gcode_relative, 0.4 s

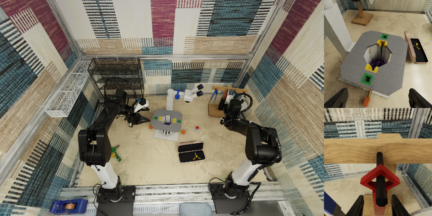R 509 -382 199, 95 -21 -22, -21 -98 0, 38. L 374 136 228, 10 -87 -49, -99 -11 0, 80. Camera -112 56 884, 63 -1 -77, -3 -100 -1

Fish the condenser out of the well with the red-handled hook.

T1 G91 G1 X0.3 Y1.7 Z-2.0 A0.0 B0.5 C0.0 S28.3
T2 G91 G1 X0.0 Y0.0 Z0.0 A0.0 B0.0 C0.0 S80.3
